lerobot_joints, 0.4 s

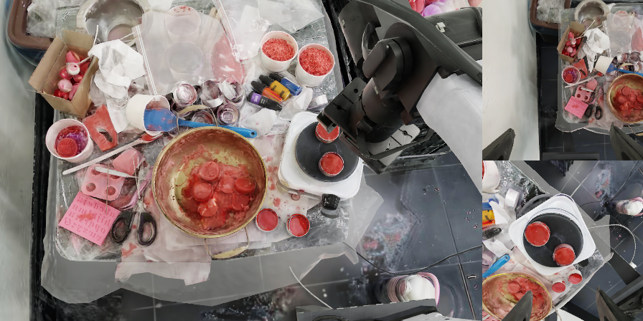R joints 9 91 78 -76 4 60, 280 -192 156, 3 -5 -100, -77 -64 1, 60. L joints 13 78 99 -84 7 11, 277 273 317, 47 -2 -88, -1 -100 2, 92. Camera 106 6 678, 29 -8 -95, -9 -99 5
{"right_j1.pos": 9.5, "right_j2.pos": 90.9, "right_j3.pos": 78.4, "right_j4.pos": -76.5, "right_j5.pos": 3.8, "right_j6.pos": 59.9, "right_grip.pos": 65, "left_j1.pos": 12.8, "left_j2.pos": 77.8, "left_j3.pos": 98.8, "left_j4.pos": -84.4, "left_j5.pos": 7.4, "left_j6.pos": 11.4, "left_grip.pos": 100}

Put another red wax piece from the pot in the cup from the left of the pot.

{"done": true}
